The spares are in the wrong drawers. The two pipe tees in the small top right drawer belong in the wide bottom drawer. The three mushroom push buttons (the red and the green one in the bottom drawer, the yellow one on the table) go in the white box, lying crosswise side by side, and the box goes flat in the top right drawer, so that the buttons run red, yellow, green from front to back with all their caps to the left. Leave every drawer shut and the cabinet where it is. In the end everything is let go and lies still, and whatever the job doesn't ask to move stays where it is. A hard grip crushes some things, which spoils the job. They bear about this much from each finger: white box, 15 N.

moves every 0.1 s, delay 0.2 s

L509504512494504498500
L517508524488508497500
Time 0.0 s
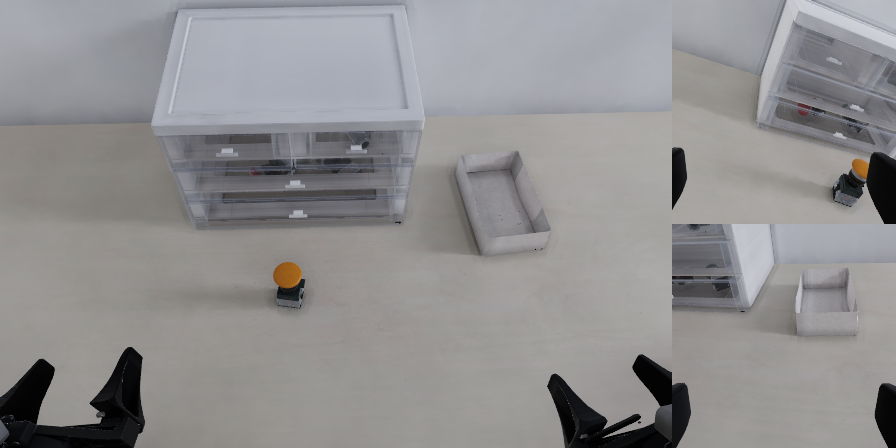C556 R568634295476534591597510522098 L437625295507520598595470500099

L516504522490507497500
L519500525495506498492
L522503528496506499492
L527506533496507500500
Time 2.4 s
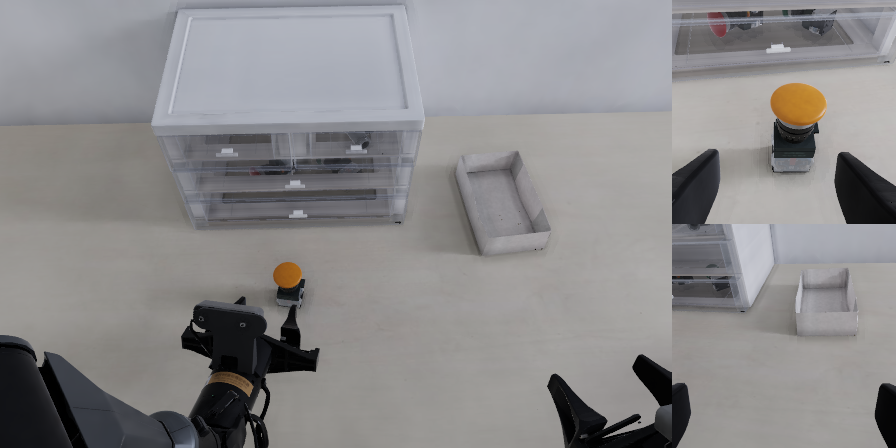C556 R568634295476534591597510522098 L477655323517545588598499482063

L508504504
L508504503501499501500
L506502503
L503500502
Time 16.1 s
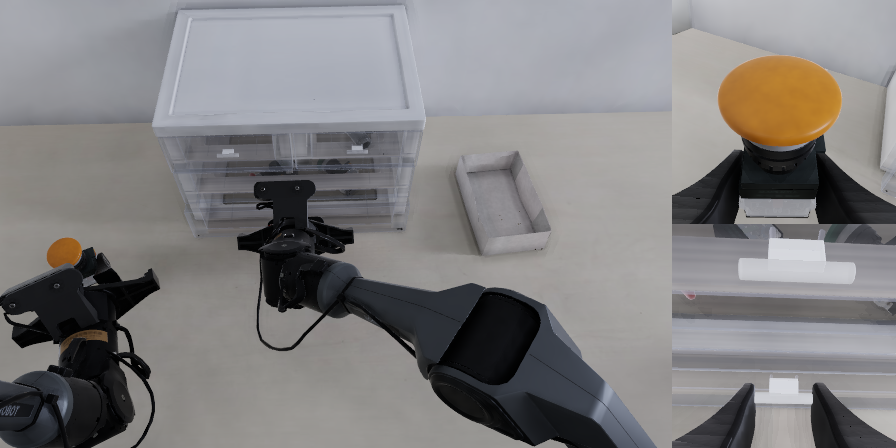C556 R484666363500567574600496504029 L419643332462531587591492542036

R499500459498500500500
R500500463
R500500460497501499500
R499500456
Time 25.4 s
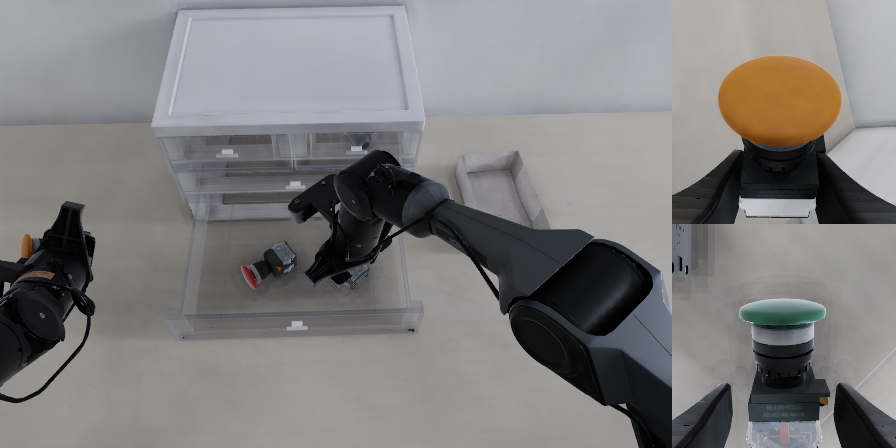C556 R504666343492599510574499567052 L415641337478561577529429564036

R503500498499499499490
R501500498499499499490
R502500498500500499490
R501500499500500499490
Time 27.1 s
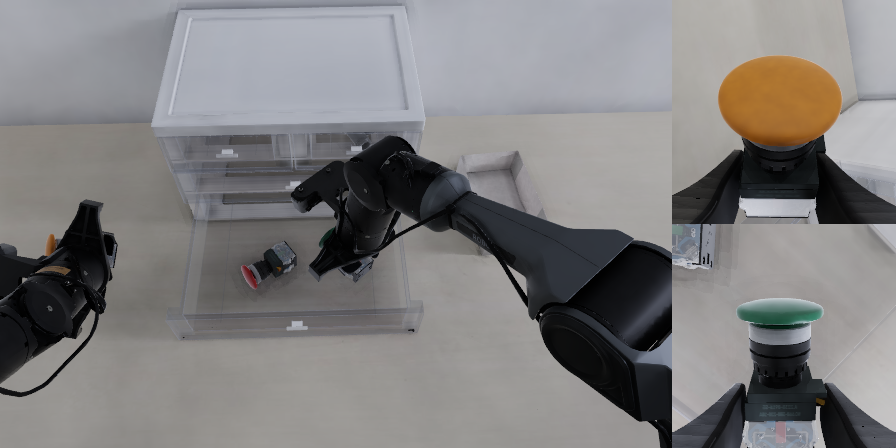C556 R506656342489598514573498569038 L424642338489566574525430566036

R531470515508485502500 L545505499491506486500
R533474516508483502500 L546507498489505485500
R531479516508483501500 L544509498488505486500
R533483518509483501500 L544510497487504487500
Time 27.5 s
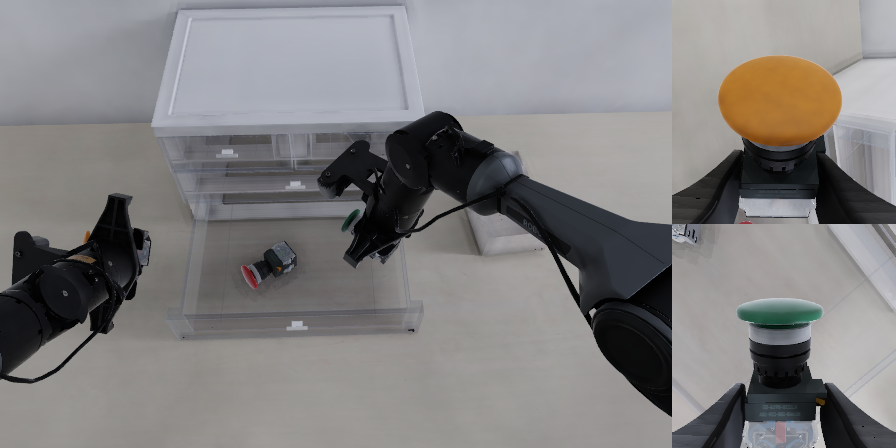C556 R514649345487598516564496577038 L434642338501570571522430568036

R534485519509483500500 L546510497486505488500
R533487520509484500500 L544510497486505489500
R534489521509485499500 L544510496485505490500
R535491521510484499500 L546511496484505491500
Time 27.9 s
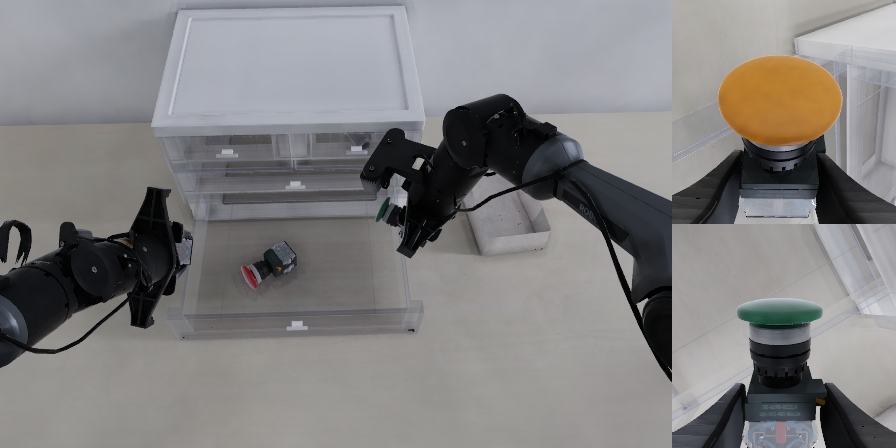C556 R526645348484597518548491587038 L448643339515577562516436575036

R535492521510484499500 L546510496484504491500
R536495522510484498500 L546510495483504492500
R537497522510485498500 L546511495483504493500
R537498522510485497500 L547511494483505494500
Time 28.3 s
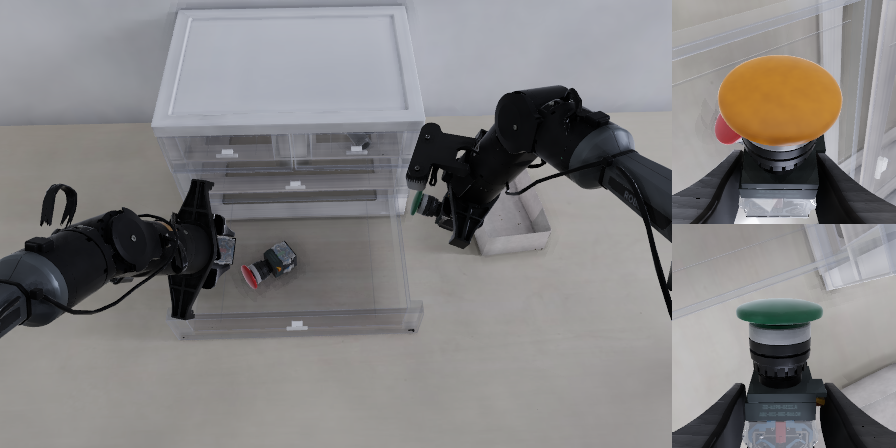C556 R541644354482596521529485594038 L464645339528583548514447584036

R525497518508490499500 L533509494487503496500
R524498518508490498500 L533509494487503497500
R527502519508489498500 L537509494486503498500
R534505521509487496500 L545509494484503498500
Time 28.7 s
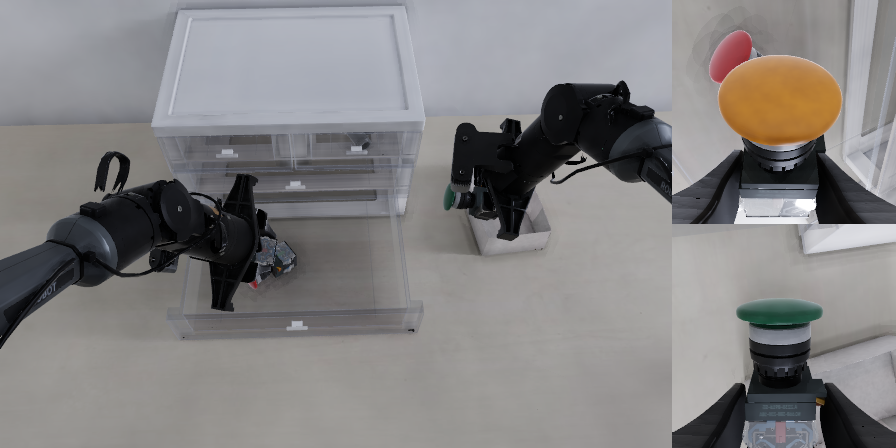C556 R552645359482595524514478597038 L477646339535587534516458590036

R527505518507490497500 L535509493487502498500
R527508518507490496500 L534509493487502499500
R529510519507489496500 L537510493486502499500
R532511521507488496500 L542509493485502500500
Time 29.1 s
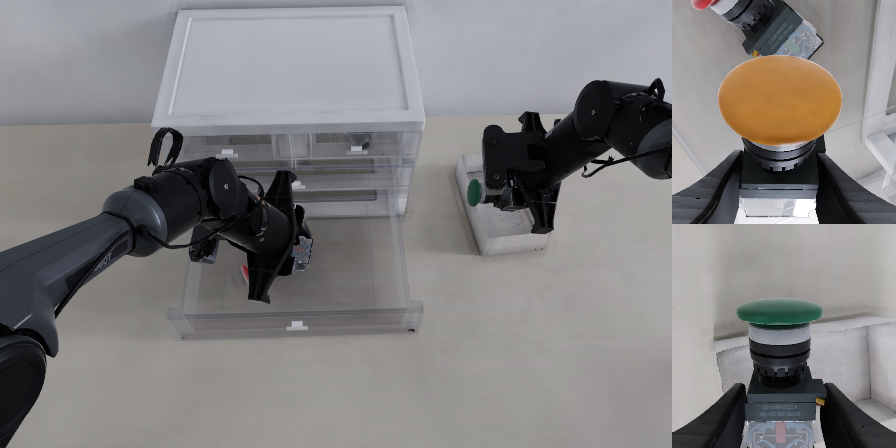C556 R562646363481594528500472596038 L488648340538590523518469593036

R527508519506491497500 L535508492487502500500
R515503515505495498500 L529508492489502501500
R505497513505498500500 L525508492491501501500
R500495511505500500500 L523508493492501501500
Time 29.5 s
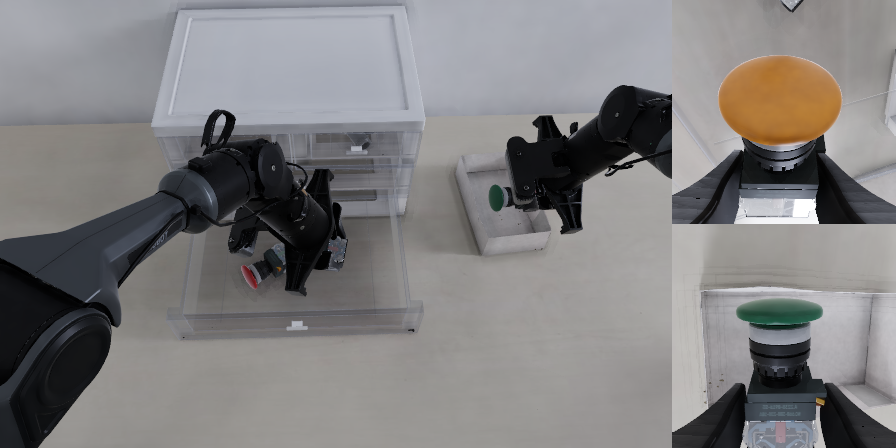C556 R571650366482594529487469594038 L500649340539591511521479596036

R500495511504501501500 L520507492492500501500
R500496510504501501500 L516506493493500501500
R500496509503501501500 L513506493493500501500
R500496508 L512506493494500501500
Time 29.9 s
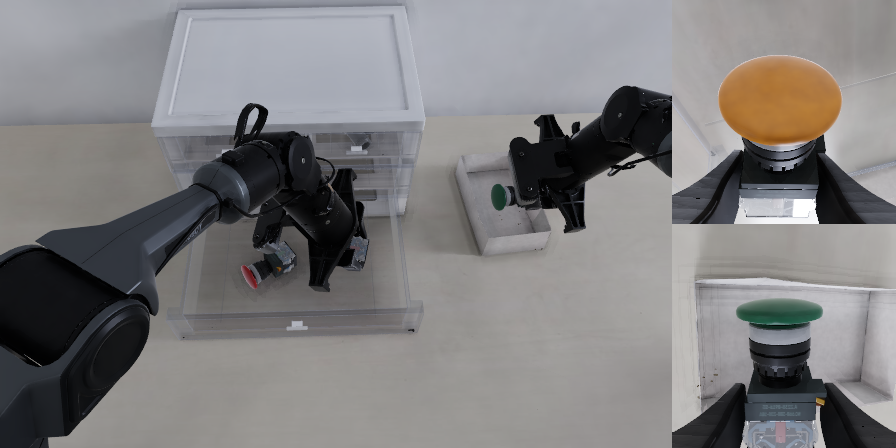C556 R571650367482594530486468594038 L506650341539592507522483596036

R501497506 L511506493495500501500
R501499503 L511505493495501501500
L511505493495501501500
L508505493495500501500
